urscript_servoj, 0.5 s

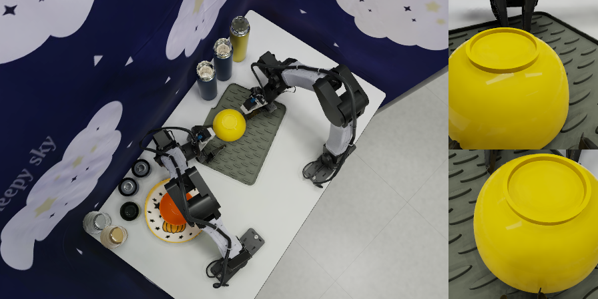R joints -7 110 58 -40 -52 -92, 316 -137 26, 8 78 -61, 99 -11 -1, 18. L joints -12 131 77 -40 71 93, 339 -2 19, -21 -92 -32, -98 21 4, 80. Camera 148 144 1180, 12 -11 -99, -70 -71 0
servoj([-0.1227, 1.9242, 1.0075, -0.6925, -0.9012, -1.5978]) # right
rq_move(206) # right
servoj([-0.2010, 2.2923, 1.3466, -0.7061, 1.2469, 1.6156]) # left
rq_move(34) # left

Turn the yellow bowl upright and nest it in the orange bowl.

servoj([-0.1220, 1.9326, 1.0111, -0.6876, -0.8997, -1.5962]) # right
rq_move(205) # right
servoj([-0.1990, 2.2776, 1.3423, -0.6886, 1.2195, 1.5988]) # left
rq_move(31) # left
